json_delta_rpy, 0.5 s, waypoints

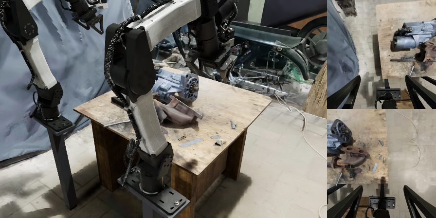R 263 -280 287, 41 2 -91, 2 -100 -1, 86. L 275 323 318, 47 1 -89, -2 -100 -2, 94. Camera -405 -691 602, 64 59 -49, 67 -74 0

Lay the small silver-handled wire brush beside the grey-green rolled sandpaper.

{"right": {"position": {"x": -19.8, "y": 62.6, "z": -26.6}, "rotation": {"roll": -0.7, "pitch": -3.3, "yaw": -7.7}, "grip": 0.84}}
